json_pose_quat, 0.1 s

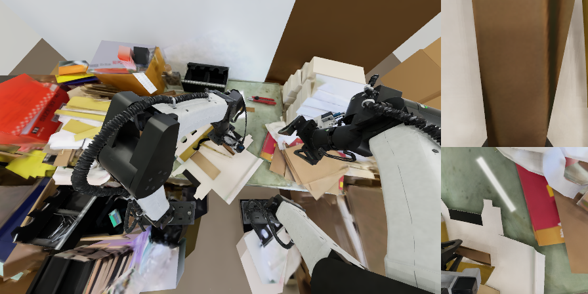R 226 -245 166, 35 28 -89, -60 -66 -44, 93. L 300 -14 28, 2 -2 -100, -72 69 -2, 29. Camera 52 -3 547, 38 -1 -92, -1 -100 1
{"right": {"position": [0.226, -0.245, 0.166], "rotation": [0.198, -0.905, 0.359, -0.116], "gripper": 0.093}, "left": {"position": [0.300, -0.014, 0.028], "rotation": [0.005, -0.395, 0.919, -0.011], "gripper": 0.029}}

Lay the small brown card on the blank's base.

{"right": {"gripper": 0.094}, "left": {"position": [0.302, -0.007, 0.018], "rotation": [0.004, -0.404, 0.915, -0.009], "gripper": 0.024}}
